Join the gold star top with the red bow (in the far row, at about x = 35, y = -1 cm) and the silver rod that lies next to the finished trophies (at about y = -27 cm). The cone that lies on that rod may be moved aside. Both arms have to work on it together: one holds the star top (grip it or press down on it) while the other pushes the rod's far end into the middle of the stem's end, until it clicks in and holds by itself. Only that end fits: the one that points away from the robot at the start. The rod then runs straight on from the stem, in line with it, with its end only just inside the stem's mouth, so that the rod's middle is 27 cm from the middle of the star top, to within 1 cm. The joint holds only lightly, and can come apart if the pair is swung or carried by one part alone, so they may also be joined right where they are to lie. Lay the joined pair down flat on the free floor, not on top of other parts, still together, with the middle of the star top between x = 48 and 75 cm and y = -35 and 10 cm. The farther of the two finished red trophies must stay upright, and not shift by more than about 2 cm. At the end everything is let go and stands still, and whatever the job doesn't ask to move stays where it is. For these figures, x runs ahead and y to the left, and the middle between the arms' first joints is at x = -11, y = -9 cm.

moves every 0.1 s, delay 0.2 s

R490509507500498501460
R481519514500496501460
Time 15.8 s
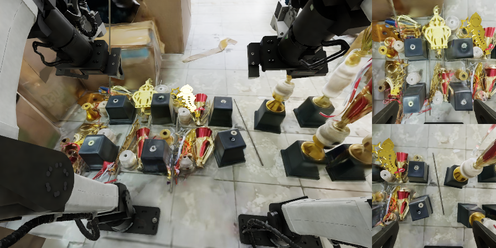C551 R547565334505587549599501489094 L443566346504593538600498494094

R473527520500494502460
R478520519501496502477
R477518522503496503486
R474518523503496503500
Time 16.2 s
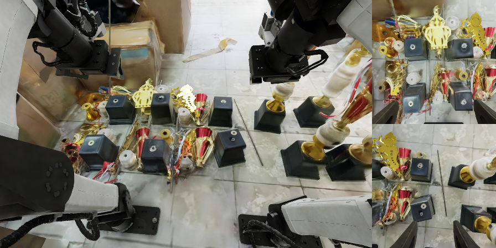C551 R541572337502588547600500495034 L443566346504593538600498494094

R468524525502494503500
R475518521502496503500
R475519521503496503500
R473519522503496504500
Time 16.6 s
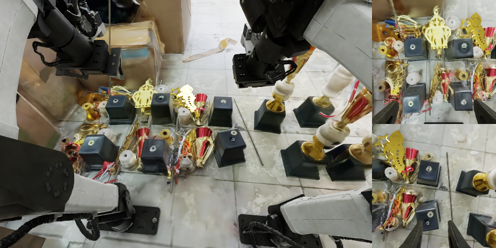C551 R534579343499588547600501501032 L443566346504593538600498494094

R468524524502494504500
R475520520502496503500
R474520520502496504500
R472519521503495504500
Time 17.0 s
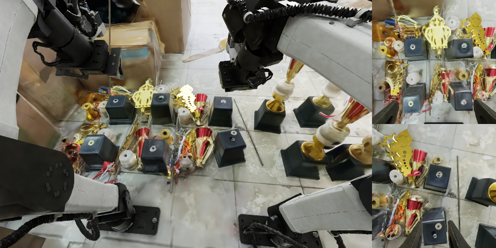C551 R527586348495588547600502506032 L443566346504593538600498494094

R467524525502494504500
R474521519501495503500
R474522518501495503500
R473523518502495503500
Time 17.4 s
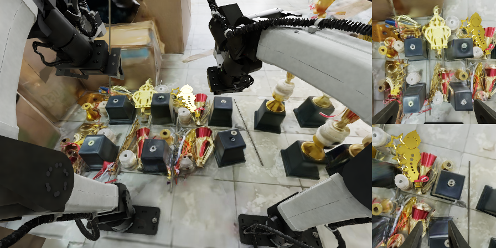C551 R520593354492588547599504511032 L443566346504593538600498494094

R470527520502494503500
R475525516501495502500
R480522514501497502500
R483518512502498502500
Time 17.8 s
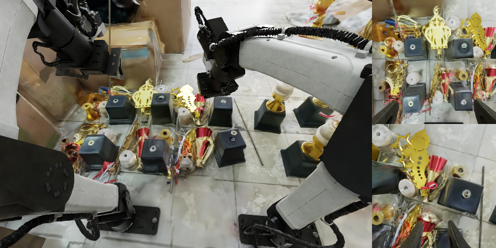C551 R514601358489588546599505515032 L443566346504593538600498494094

R484518510502498502500
R486519508
R488516507
R489513506
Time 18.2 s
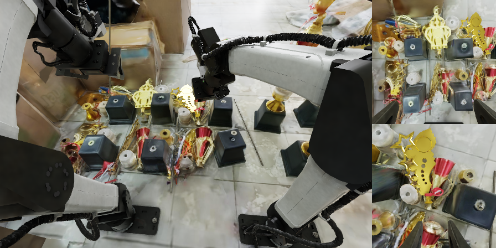C551 R511605361487587547599506516032 L443566346504593538600498494094

R490512505
R490512504
R491513503
R491513503
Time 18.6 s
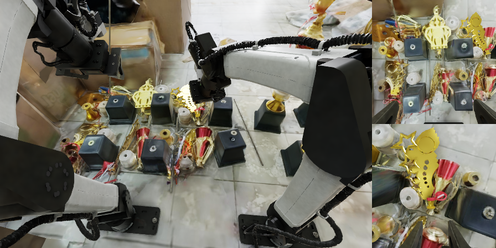C551 R509608363486587548598506517032 L443566346504593538600498494094

R492511502
R494508501
R495506500
R496506500
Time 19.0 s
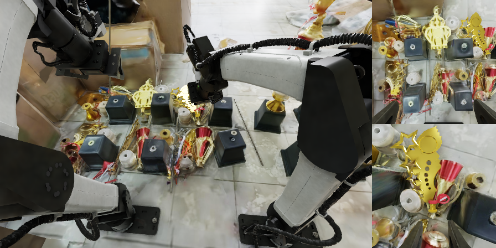C551 R508610364486587548598506517032 L443566346504593538600498494094

R496506499
R496506499
R496506499
R496506499
R496506499
R496506499
R498504500
R499502500
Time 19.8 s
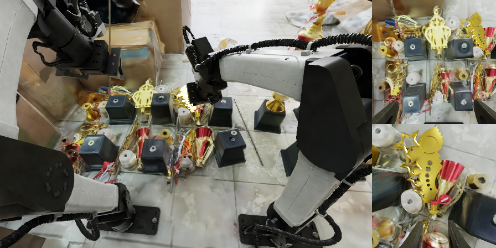C551 R507611364486587548598507517032 L443566346504593538600498494094

hold
hold
R499512500
R498523500
R499521500
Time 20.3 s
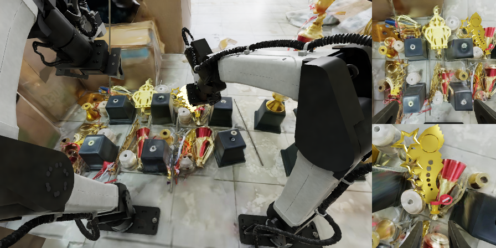C551 R506612364486587548598507517032 L443566346504593538600498494094

R497520502
R496515505
R496516505
R497512503
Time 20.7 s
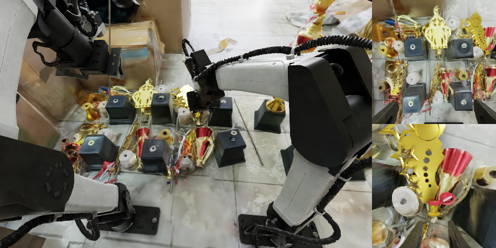C551 R507620363486588546598506517032 L443566346504593538600498494094

R497509503
R497507504
R498508503
R498510502
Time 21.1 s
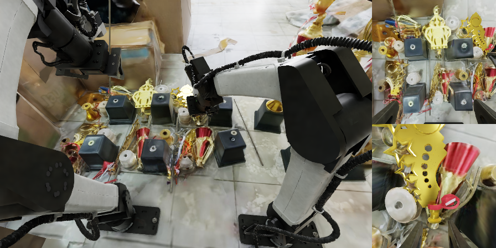C551 R506624363486587547598507517032 L443566346504593538600498494094

R499509502
R498508502
R499508502
R499505501
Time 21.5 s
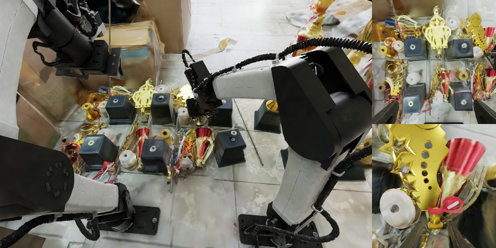C551 R506627363486587547598507517032 L443566346504593538600498494094

R499503501
hold
hold
hold
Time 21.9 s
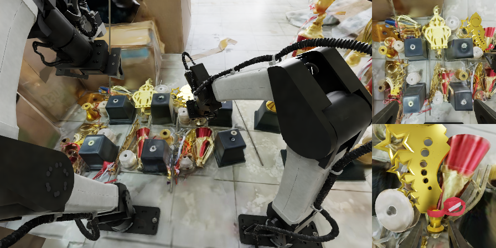C551 R506629363485587547598507517032 L443566346504593538600498494094

hold
R500501500499500499467
R500500500499500499467
R501500500499501499483
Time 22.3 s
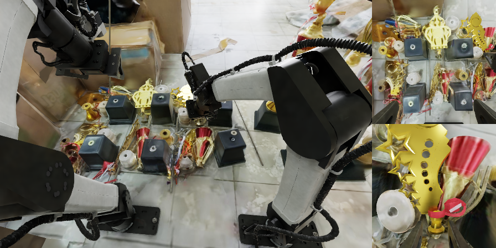C551 R505629363485587548598507517018 L443566346504593538600498494094

R501500500499500499483
R501500500499500499483
R504478506
R507457511
R515442524
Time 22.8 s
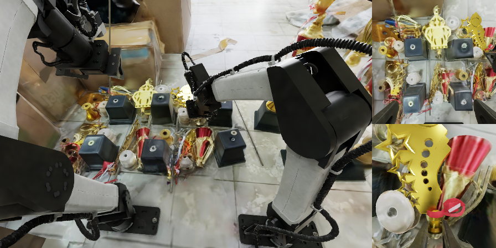C551 R505629363485587548598507517018 L443566346504593538600498494094

R520436534501499499490
R529456537500498497490
R531481533497497494490
R529501528494495493490
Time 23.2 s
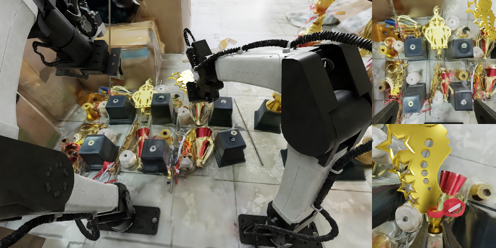C551 R508610375485584552599508515018 L443566346504593538600498494094

R527505529494494493490
R526498533497493495490
R526492537500494496490
R526491538501494496490
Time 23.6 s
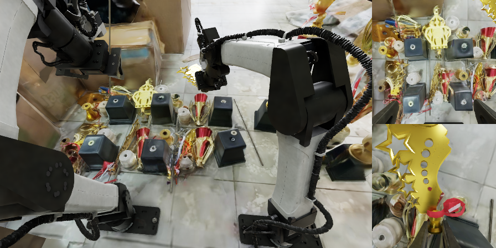C551 R516614384490588547599503516018 L443566346504593538600498494094

R526493537500494496490
R526496536499494496490
R525504533499494497490
R525511529498495497490
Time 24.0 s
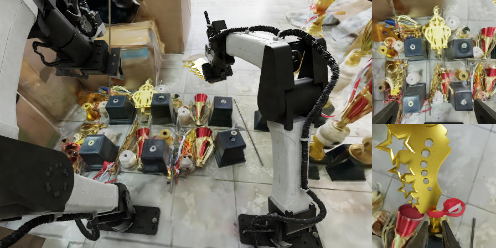C551 R524615399492588547598499519018 L443566346504593538600498494094

R523516526498495498490
R519522522498496498490
R515522518499496499490
R512519514500497500490
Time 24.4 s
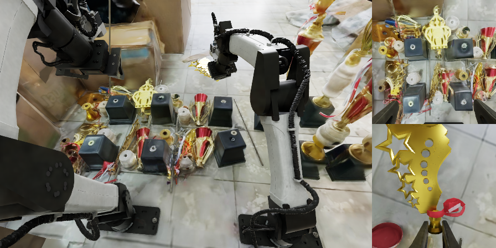C551 R530621408493589546598497521018 L443566346504593538600498494094

R509513515502497501490
R508503516505497501490
R506498517506498501490
R505497515506498501490
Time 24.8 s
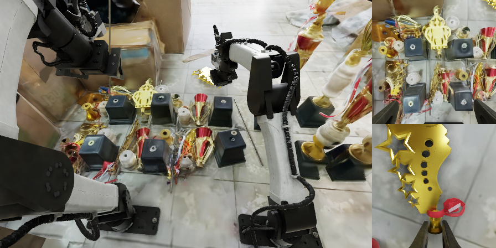C551 R534632409494591541597497523018 L443566346504593538600498494094

R505500513505498501490
R505503510504498501490
R506505508503498501490
R506508506
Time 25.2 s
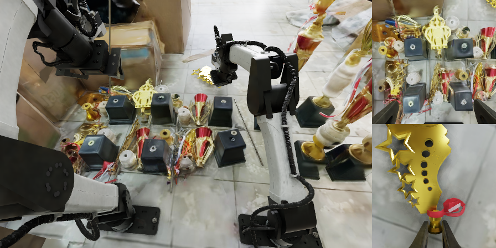C551 R534633412493590544597496523018 L443566346504593538600498494094

R506508506
R506507506
R505504506
R506502505
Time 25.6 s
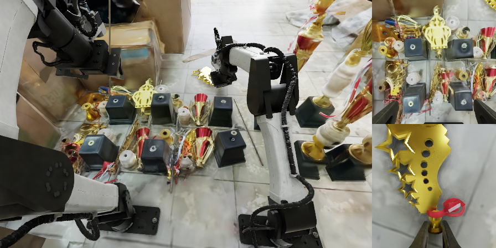C551 R534635413493589544597496523018 L443566346504593538600498494094

R506500504
R506500504
R506500504
R506500504
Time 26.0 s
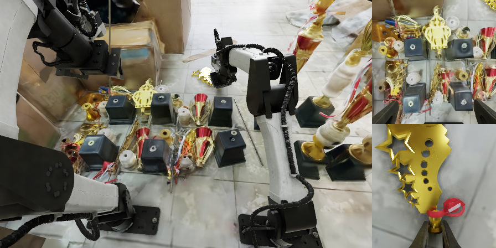C551 R534636413493589545597496523018 L443566346504593538600498494094

R506500504
R506500504
R506500504
R506500504
R505499503
R503499502
hold
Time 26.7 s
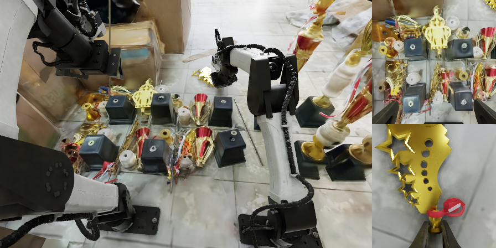C551 R535636413492589545597496524018 L443566346504593538600498494094

R499498501
R499499501
R498499501
R498498501
R498498501
R499498501
R499498501
R499498501
R499498501
R499498501500500500515 L509504512502502500460
R499498501500500500515 L518508523503504499460
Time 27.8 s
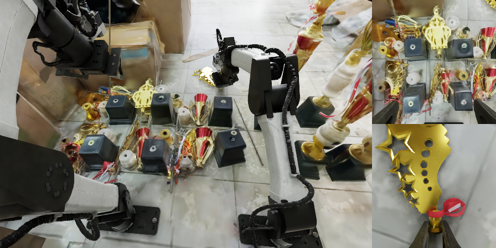C551 R535636414492589545597496524018 L443566346504593538600498494094

R499498501500500500513 L525511534505505499460
R499497501 L518510529504502499460
R500482498 L517508531505501499460
R501469495501500501500 L518507533507501499474
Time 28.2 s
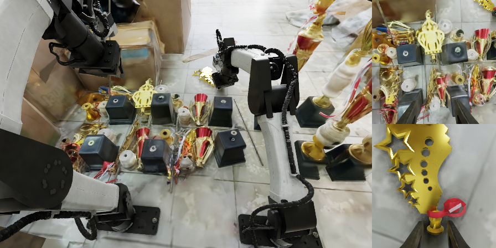C551 R535637414492589545597496524031 L450569353508592538599497487027

R502457492 L524509539507503499492
R503459491 L517508531506502499500
R504447490502500500500 L517507533506502499500
R505438488503500501500 L519507534507502499500
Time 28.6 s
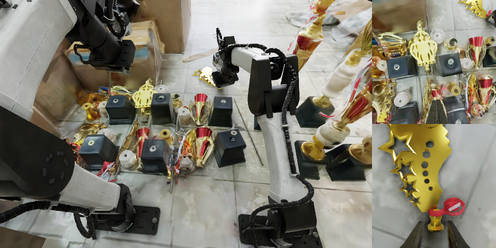C551 R535635413492589544597497524031 L456572361510590542598497483000

R505426486504500501500 L525509539507504499500
R504431489505500501500 L520507531506502499500
R505435481503501502487 L519507532506502499500
R505444471499502503487 L520505534508502498500
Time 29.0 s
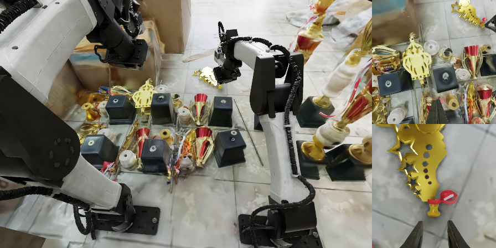C551 R537625412491589545597498524031 L464576371514589544597496477000

R507448462495502504493 L525508540508504498500
R506457466495502503500 L520506533507502499500
R506469458492503504500 L521504534507503498500
R505478451490504505500 L523500536509503498500
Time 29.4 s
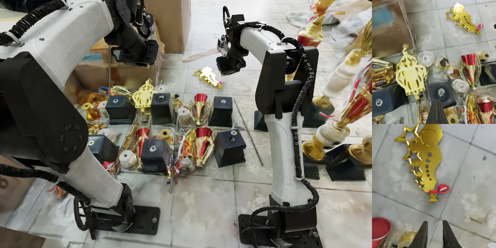C551 R538615408489589545597500524019 L469579378516587547596497474000

R505482443487505507500 L527500542510504498500
R504479455491505506500 L523496535509503498500
R505483459492505506500 L523494536510503497500
R506491458491505506500 L524493538511504497500
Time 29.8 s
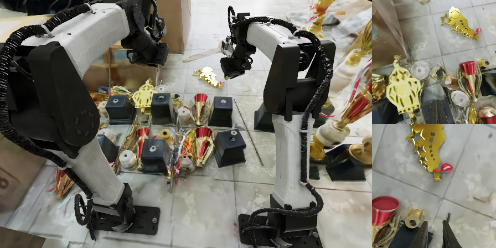C551 R539612396486593535597506521019 L477585388519586548595497469000

R507498452488505507500 L529495544512505497500
R505494462491505505500 L524496535509504497500
R504500478495504504500 L525498534509504497500
R503508491498503503500 L526497536510505497500
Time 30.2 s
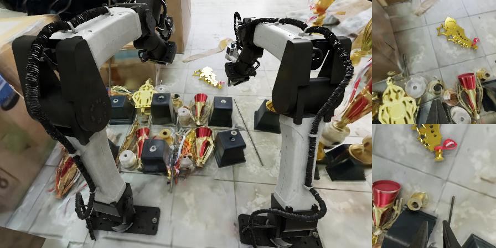C551 R542616387483595527598513517019 L483588397521583552594497465000

R505518498499502502500 L532497542512506496500
R505512501 L527497534510505496500
R503507500 L527499533510506496500
R500505497 L529498535510506495500
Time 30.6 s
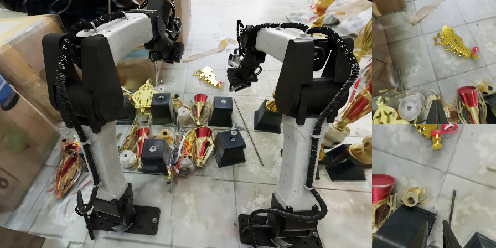C551 R543619386482595526598514515019 L489592406524580555593498463000

R499506494 L534499541512507495500
R499506492497501501500 L530499532510507495500
R499506492497501501500 L531502530510507495500
R499506491496501501500 L531501533510508495500
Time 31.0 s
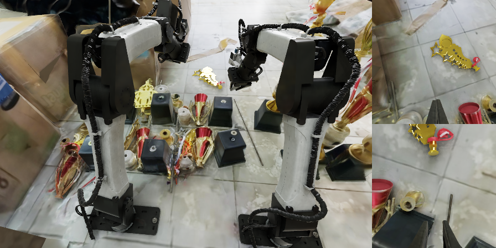C551 R544619388482594528598514515019 L494595414526577558592498461000

R499505492496501501500 L535502539512508494500
R499505492497501501500 L530500531511507495500
R499505492497501501500 L530504528510507496500
R499505492497501500500 L532502531511508495500
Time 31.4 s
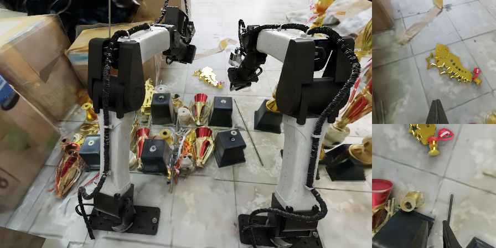C551 R543619387481594528598515515019 L501601424531573561590497457000

R500505491496501500500 L537503538513508494500
R500505491496501500500 L530502529510508495500
R500505491496501500500 L529508526509507496500
R500505491496501500500 L529509526509507496500
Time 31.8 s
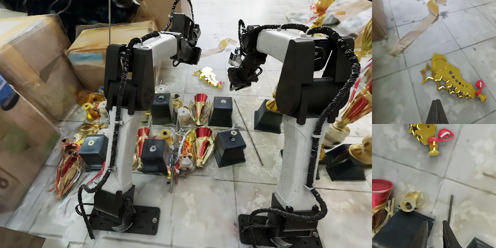C551 R543619388481594528598515516019 L508606432536568564588497453000

R500505491496501500500 L531510530511507495500
R500505491496501500500 L528509523509507496500
R500504492497501500500 L522513516506506497500
R500502493 L518510512506505498500
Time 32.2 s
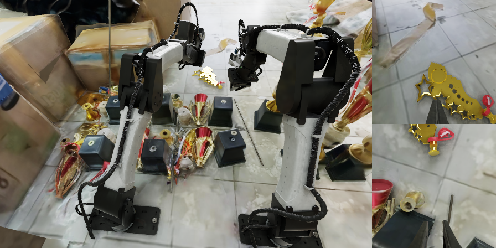C551 R543620387481594528598515515019 L514612439539565566587497451000

R500500495 L516506512507505497500
R500498497 L515506510506505498500
R500497497 L515505509506504498500
R500497497 L515503508506504498500
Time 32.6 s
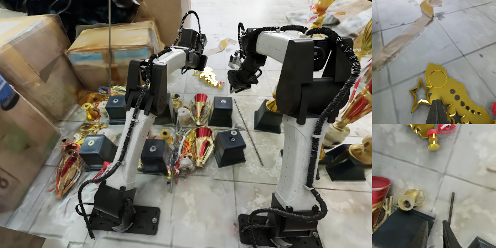C551 R543621386481595526598515515019 L515618441540564565587497450000

R500497497 L514501507506504498500
R500497498 L514501508505504498500
R500497498 L513502508505504498500
R500496498 L513503507505504498500
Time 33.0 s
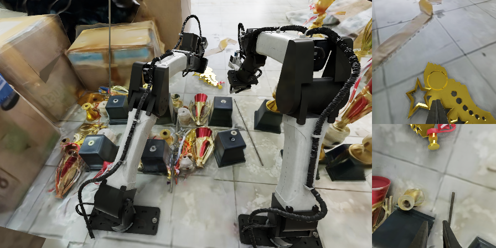C551 R543622386481595526598515515019 L516621442540564566586497450000

R500496498 L512502504504504498500
R500497498 L511499504504504498500
R500497498 L511497504504504498500
R500496498 L511497504504504498500
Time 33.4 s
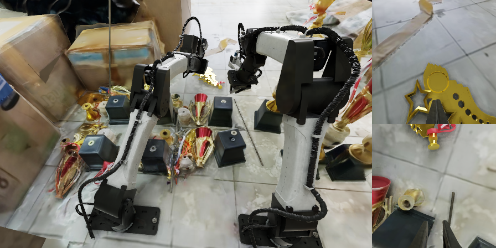C551 R543622386481595526598515515019 L517623443540564566586497450000

R500496498 L511497504504504498500
R500496498 L511497503504504498500
R500496498 L511497503504504498500
R500496498 L511497503504504498500
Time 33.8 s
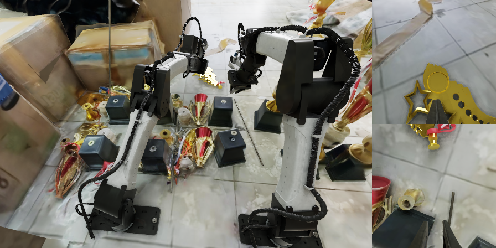C551 R543622386481595526598515514019 L517623443540563566586497450000

R500497498 L511497503504504498500
R500497498 L511496503504504498500
R500497499 L511497503504504498500
R500497499 L509497503504503499500
R500496499 L508496503504503499500
R500496499 L508496503503503499500
R500496499 L508497502503503499500
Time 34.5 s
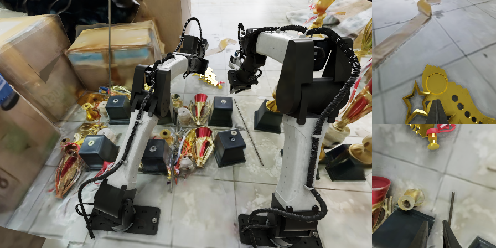C551 R543622386481595526598515514019 L517623444542562566586497449000

R500497499 L508497502503503499500
R500496499 L507499501502502500500
R500496499 L507498501502502500500
R500496499 L507498501502502500500
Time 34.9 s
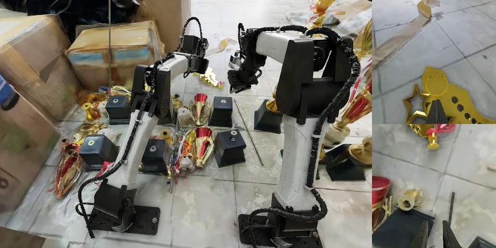C551 R543622386481595526598515514019 L518622444542562567586497449000

R500496499 L506498501502502500500
R500496499 L505499501502502500500
R500496499 L505499501502502500500
R500496499 L505499501502502500500
R500496499 L505499501502502500500
R499497500 L505499501502502500500
R500496500 L505499501
R500497500 L505499501
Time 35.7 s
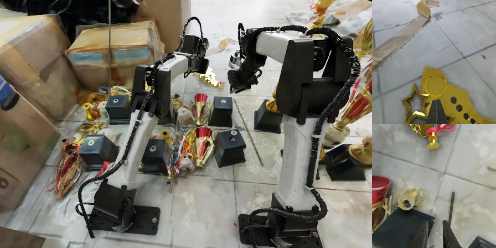C551 R543622386481595525598515514019 L518622444542562567585498448000

R500496500 L504499501
R500497500 L502498501
R500497500 L500497501
R500496500 L500497502
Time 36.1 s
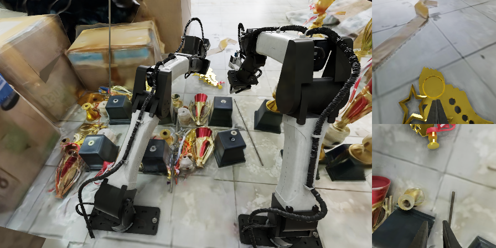C551 R543622386481595525598515514019 L519623444543561566585498447000

R500496500 L500497502
R500496500 L500497501
R500496501
R500496500
R500496500
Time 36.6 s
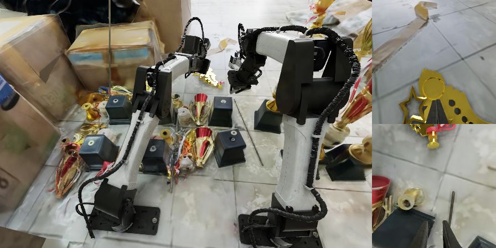C551 R543622386481595525598515514019 L520622444543561567585499447000

R506510501
R511521501
R514527502
R514521508504500500500
R510517513506498500500
R506517514506497500500
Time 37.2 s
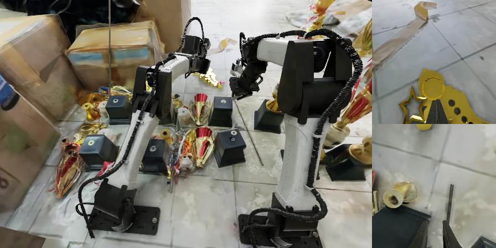C551 R547629382482596521598516511019 L520622444543561567585498447000

R504518512505497500500
R503519511504497501500
R503519510503498501500
R503519509502498501500
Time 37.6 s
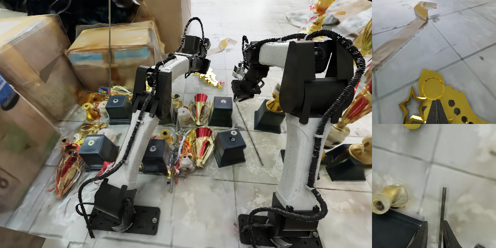C551 R548631383482596524598515512019 L520622444543561567585498447000

R502520508502498501500
R502520507502498500500
R502519507502497500500
R501516507502497500500
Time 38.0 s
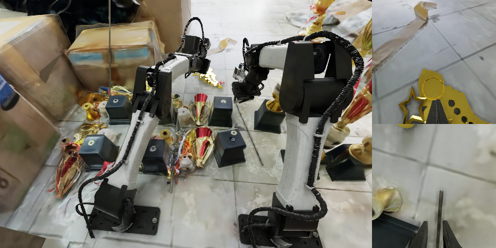C551 R549634384482595524598515511019 L520622444543561567585498447000

R501513507502498500500
R501512507
R501511506
R501511506
